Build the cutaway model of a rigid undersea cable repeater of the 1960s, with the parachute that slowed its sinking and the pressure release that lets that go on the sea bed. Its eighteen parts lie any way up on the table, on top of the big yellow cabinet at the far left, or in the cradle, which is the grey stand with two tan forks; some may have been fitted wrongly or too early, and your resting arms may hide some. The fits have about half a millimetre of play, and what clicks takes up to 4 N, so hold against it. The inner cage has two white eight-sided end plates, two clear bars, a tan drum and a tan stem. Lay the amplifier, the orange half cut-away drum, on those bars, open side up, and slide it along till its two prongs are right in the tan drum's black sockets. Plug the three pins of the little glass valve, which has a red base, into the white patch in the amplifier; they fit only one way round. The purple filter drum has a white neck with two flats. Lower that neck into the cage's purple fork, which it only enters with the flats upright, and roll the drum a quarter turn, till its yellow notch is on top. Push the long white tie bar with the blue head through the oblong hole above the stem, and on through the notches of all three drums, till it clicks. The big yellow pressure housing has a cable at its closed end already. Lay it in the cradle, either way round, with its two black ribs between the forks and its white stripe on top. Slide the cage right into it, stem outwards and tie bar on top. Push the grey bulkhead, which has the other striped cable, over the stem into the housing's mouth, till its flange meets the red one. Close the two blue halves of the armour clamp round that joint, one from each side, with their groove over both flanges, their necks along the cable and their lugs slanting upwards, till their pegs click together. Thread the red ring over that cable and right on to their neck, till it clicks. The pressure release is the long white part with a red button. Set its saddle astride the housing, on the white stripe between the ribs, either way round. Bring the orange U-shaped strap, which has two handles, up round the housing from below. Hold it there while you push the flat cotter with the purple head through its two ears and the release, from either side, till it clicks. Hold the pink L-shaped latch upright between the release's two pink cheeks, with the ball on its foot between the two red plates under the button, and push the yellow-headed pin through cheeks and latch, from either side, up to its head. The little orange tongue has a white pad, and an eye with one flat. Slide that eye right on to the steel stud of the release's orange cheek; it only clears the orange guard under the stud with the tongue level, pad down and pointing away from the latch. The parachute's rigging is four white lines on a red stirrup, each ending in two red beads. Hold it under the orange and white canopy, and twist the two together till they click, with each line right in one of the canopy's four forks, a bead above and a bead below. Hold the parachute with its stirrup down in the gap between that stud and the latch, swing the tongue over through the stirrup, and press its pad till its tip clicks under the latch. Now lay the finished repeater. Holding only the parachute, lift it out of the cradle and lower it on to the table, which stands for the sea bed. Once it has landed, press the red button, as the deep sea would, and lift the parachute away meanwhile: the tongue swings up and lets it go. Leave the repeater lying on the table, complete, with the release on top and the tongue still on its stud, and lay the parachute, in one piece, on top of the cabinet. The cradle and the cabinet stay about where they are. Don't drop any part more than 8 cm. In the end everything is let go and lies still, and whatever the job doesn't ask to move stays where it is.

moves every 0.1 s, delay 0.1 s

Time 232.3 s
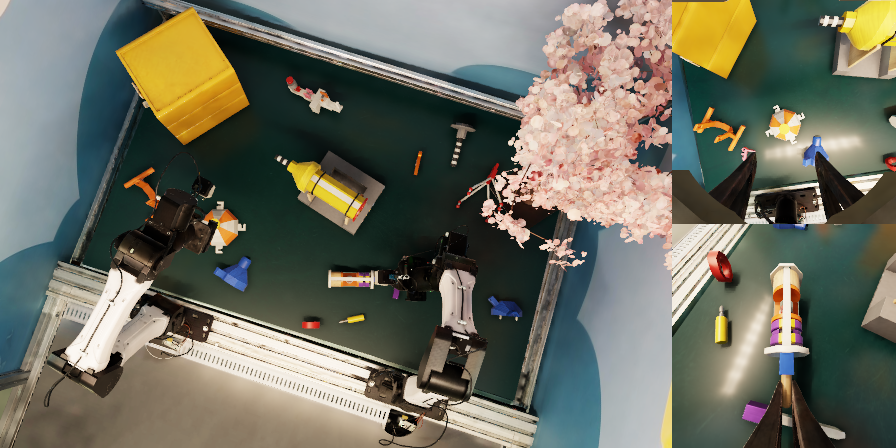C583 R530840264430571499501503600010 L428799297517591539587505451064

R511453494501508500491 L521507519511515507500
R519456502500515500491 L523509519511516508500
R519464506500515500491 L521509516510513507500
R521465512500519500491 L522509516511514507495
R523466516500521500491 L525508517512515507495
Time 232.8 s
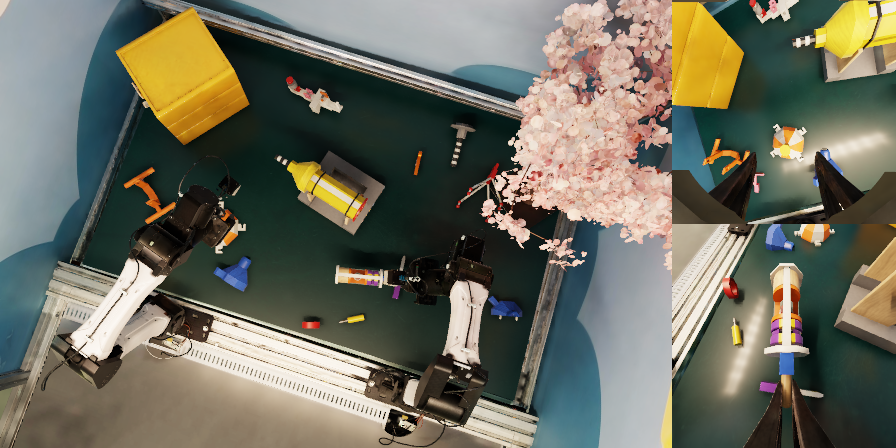C583 R535827264431572507510501599010 L436800302519587545575517436063

R519472514500519500491 L521507514510513506500
R522468517501520501491 L524508513511513506500
R524465517502522501491 L526508513512514507500
R522468515503519501491 L523507510511512506500
R525467518504521502491 L526508511512513506495
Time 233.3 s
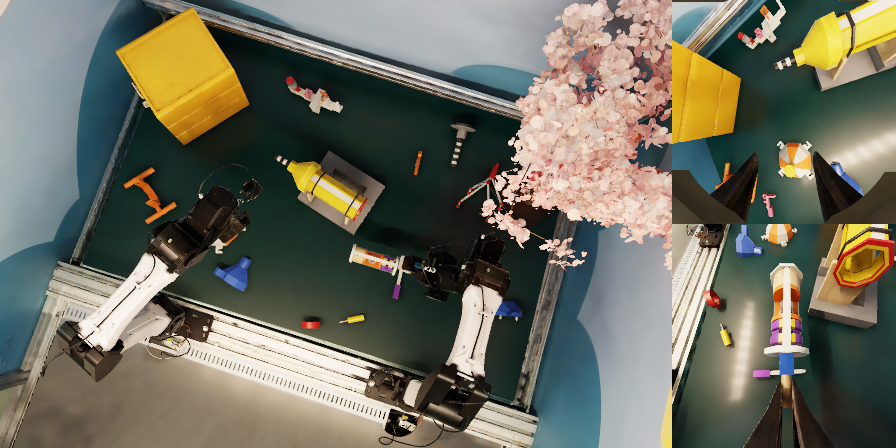C583 R544819270435574519531503595010 L446802306522583551561529426060

R527467520504523503491 L529509511513515507495
R522471517504519503491 L524507508511512506500
R515487520505514502491 L527508507512513506500
R508503523506509502491 L530507506513514506500
R501509526507506502491 L538509504515517507500
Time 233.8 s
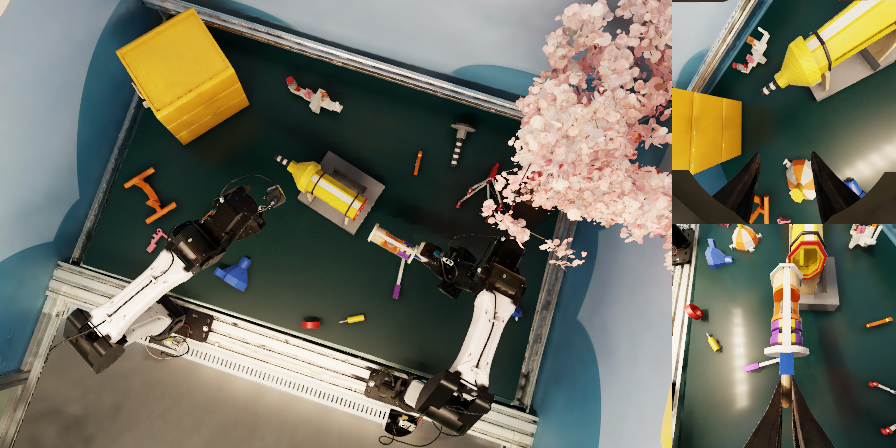C583 R552815274440574531550504587010 L455804308526578557545542421056

R495514525505504502490 L541510503516518508500
R486511524505503502490 L541510501518517508494
R482505523506503502490 L541508500519517507494
R489499519506504502490 L541507497519517506500
R496495515506504502490 L541506495519517506500
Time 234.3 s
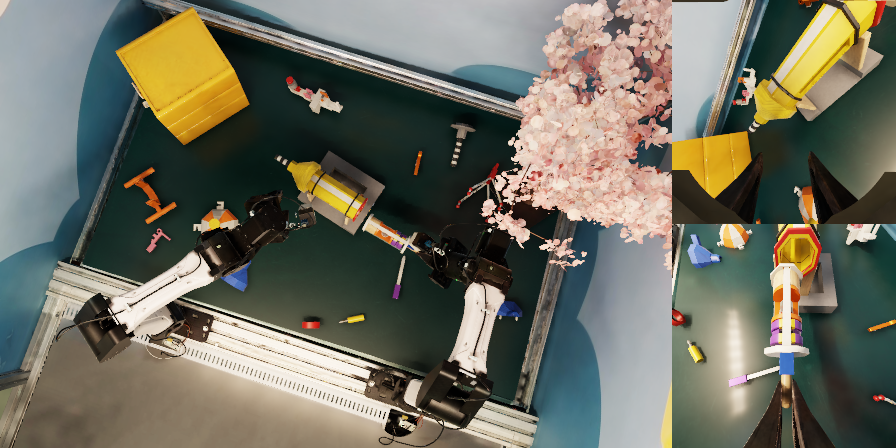C583 R548821280440574532551504586010 L471809307533571562520559422050

R502493511506504501490 L539505493519516506500
R502493509505503501490 L535504492517513505500
R501493507505502502490 L528504493515511504500
R501493506505502502490 L517502497511506502500
R500494505504502502490 L513503497510505501500
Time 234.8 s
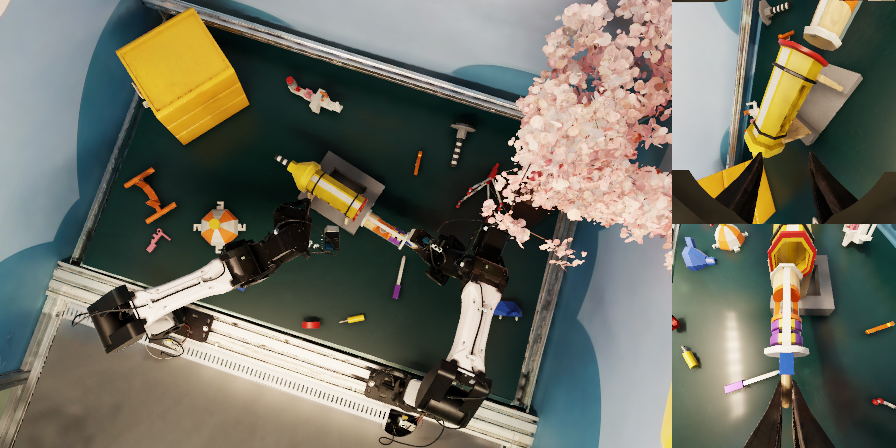C583 R547821282441573534552503585010 L485811303541563566500573431050

R500494504504501501490 L512503496509504501500
R500493503503501501490 L512506494508505502500
R500494501 L511507494507504502500
R499495500 L509506495506503501500
R500496499 L508505495506503501500
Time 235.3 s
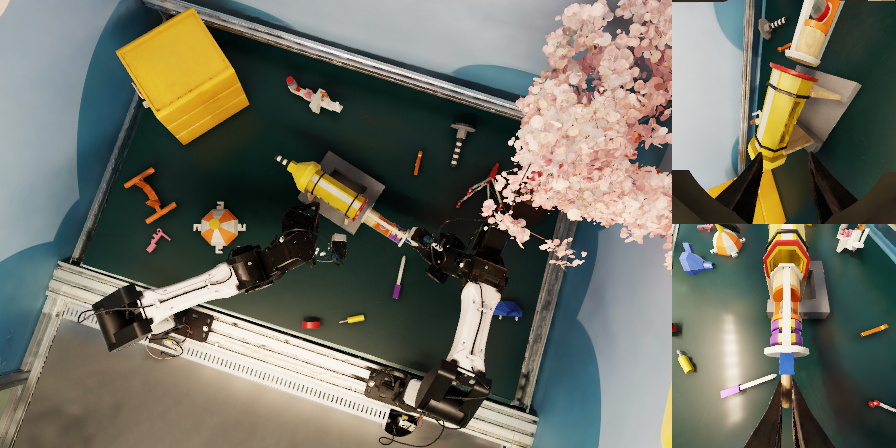C583 R547821283440572536553502584010 L489811301545558568494578438050

R500498499 L508506494505503501500
L508506494505503501500
L506507496504502501500
L503506497503501501500
L501506499
